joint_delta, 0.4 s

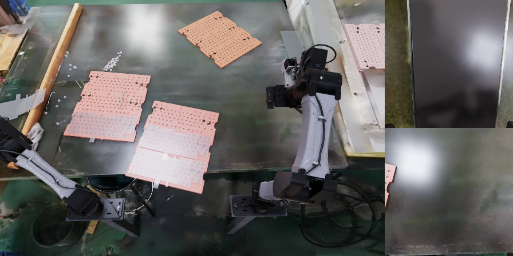R joints -13 76 99 -85 -5 -12, 273 -358 307, 47 -1 -88, -1 -100 0, 92. L joints 54 145 133 -68 -8 -43, 293 754 38, -2 22 -98, 99 12 1, 92. Camera -194 -45 932, 51 -2 -86, -2 -100 1

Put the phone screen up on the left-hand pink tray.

L494525497508500504499
